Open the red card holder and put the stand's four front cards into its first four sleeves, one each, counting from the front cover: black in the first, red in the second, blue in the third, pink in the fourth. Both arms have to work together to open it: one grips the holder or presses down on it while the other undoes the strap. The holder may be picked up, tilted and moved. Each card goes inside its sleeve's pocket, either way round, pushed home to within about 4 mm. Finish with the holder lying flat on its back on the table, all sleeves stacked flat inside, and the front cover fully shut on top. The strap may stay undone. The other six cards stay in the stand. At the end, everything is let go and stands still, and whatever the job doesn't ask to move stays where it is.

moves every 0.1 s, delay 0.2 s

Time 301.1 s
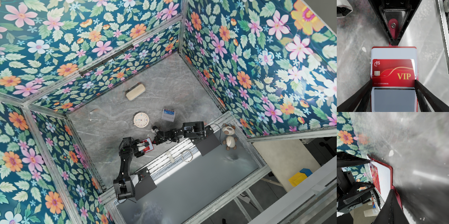C578 R470843258428561466555579525000 L451843253540590519538503408085

L501504497
L501504497
L500504497
L500504497
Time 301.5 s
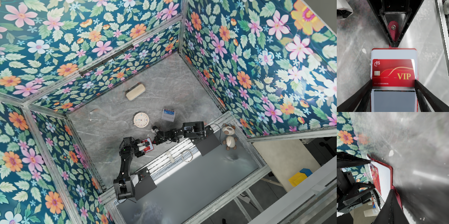C578 R470843258428561466555579525000 L452843253540589520539503408085

L500503497
L500502497
L500501498
hold
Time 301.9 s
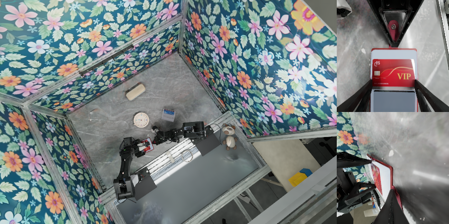C578 R470843258428561466555579525000 L452843253540589520539503408085

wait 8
R501491501
R502484501
R502482501
R500478501 L499501499501500497500
R496473501499500505500 L499500500502500494500
R493469502499500506500 L499500501504500492500
